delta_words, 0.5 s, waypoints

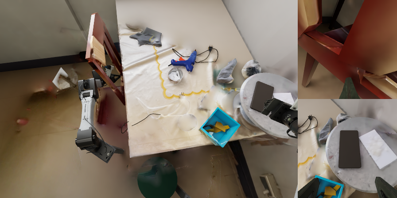R 506 513 178, 35 68 65, 89 -1 -46, 91. L -249 1022 632, 82 31 47, 57 -51 -64, 0. Camera 801, 0 92 38, 100 0 0

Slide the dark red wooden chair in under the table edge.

R right 0 open 1 L right 62 down 4 near 2 tipaway 5 cw 9 tipright 2
